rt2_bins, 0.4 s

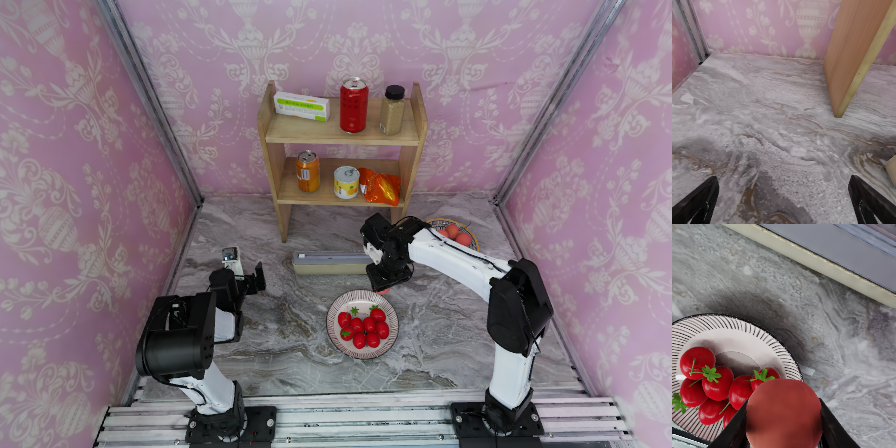R 303 -63 114, 9 9 -99, 39 -92 -5, 44. L 385 333 81, 93 3 -36, 5 -100 5, 94. Camera -135 73 885, 65 -1 -76, -2 -100 0

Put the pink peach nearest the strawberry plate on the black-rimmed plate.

0 117 156 115 122 136 141 150 128 128 128 128 128 128 0
